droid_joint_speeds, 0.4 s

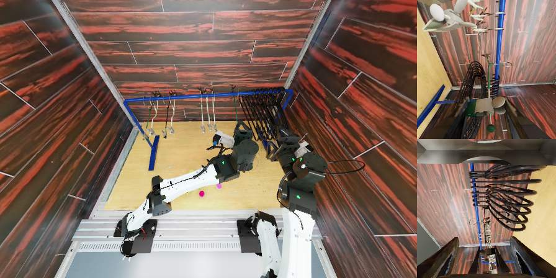R joints -21 40 51 -11 -25 92, 283 -334 393, 100 7 -1, -1 3 -100, 89. L joints -71 135 139 -1 -68 -85, 338 -197 389, 100 -5 2, -2 -3 100, 53. Camera -47 -63 796, 62 0 -79, -1 -100 0

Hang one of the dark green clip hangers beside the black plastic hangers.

[0.00, 0.00, 0.00, 0.00, 0.00, 0.00, 0.01, 0.06, 0.13, 0.00, 0.11, 0.05, -0.03, 0.54]
